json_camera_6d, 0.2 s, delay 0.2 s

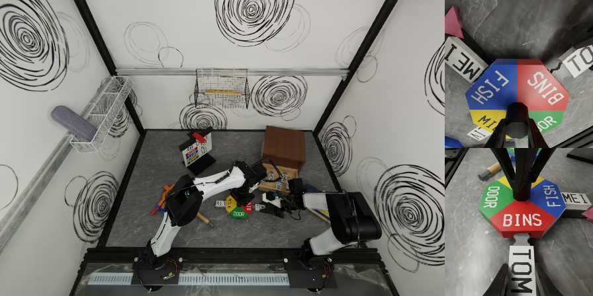R 190 281 885, -86 26 43, 9 -76 64, 26. L 82 245 863, 0 64 77, 65 59 -49, 26. Camera 894, 1 -64 -77
{"right": {"position": [0.190, 0.281, 0.885], "rotation": [-0.497, -0.593, -0.634, 0.088, -0.761, 0.643], "gripper": 0.026}, "left": {"position": [0.082, 0.245, 0.863], "rotation": [0.763, -0.499, 0.412, 0.647, 0.586, -0.489], "gripper": 0.026}}

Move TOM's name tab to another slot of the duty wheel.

{"right": {"position": [0.188, 0.284, 0.888], "rotation": [-0.502, -0.582, -0.640, 0.085, -0.769, 0.633], "gripper": 0.020}, "left": {"position": [0.081, 0.245, 0.862], "rotation": [0.763, -0.496, 0.415, 0.647, 0.587, -0.487], "gripper": 0.019}}
